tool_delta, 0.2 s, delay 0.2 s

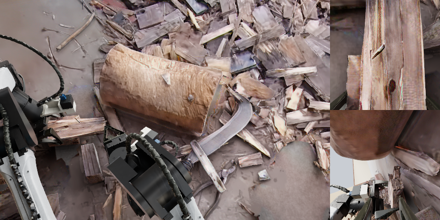R -154 901 335, -46 34 82, 5 93 -36, 40. L -309 954 370, 52 83 -19, 12 -29 -95, 89. Camera 990, 0 91 41, 100 0 0

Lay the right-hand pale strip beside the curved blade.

R497499501502500500499 L503504513497503502496
